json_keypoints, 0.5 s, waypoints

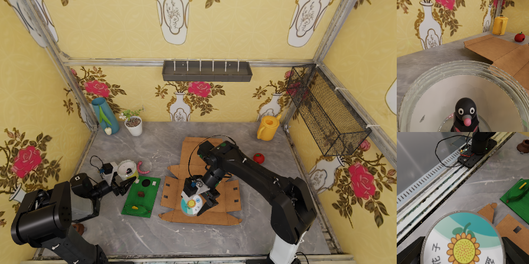R 184 -7 178, -50 58 -64, 76 65 0, 80. L 351 275 98, 69 -71 -15, -72 -70 0, 73. Camera -68 -16 845, 66 -2 -75, -2 -100 1
{"right": {"points": [243.6, -77.3, 255.3, 146.1, -39.8, 178.1, 221.8, 24.9, 178.1]}, "left": {"points": [268.0, 360.0, 115.6, 317.3, 242.5, 98.1, 384.0, 307.3, 97.8]}}

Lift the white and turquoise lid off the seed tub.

{"right": {"points": [243.6, -77.3, 255.4, 161.5, -26.7, 178.1, 206.4, 11.7, 178.2]}, "left": {"points": [287.0, 408.1, 101.1, 370.8, 319.9, 84.1, 400.1, 363.0, 85.1]}}
